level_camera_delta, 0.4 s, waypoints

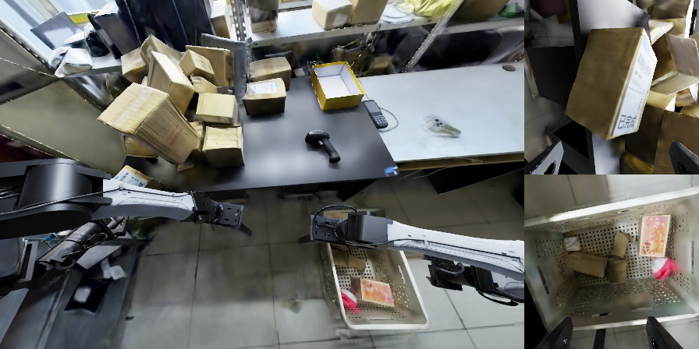R 634 767 -74, 16 99 3, -15 5 -99, 64. L -513 446 120, -13 55 83, -1 -83 55, 94. Camera 551, -6 89 45, 100 7 0

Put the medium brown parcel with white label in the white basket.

R500500500500500500501 L517564497549484499501
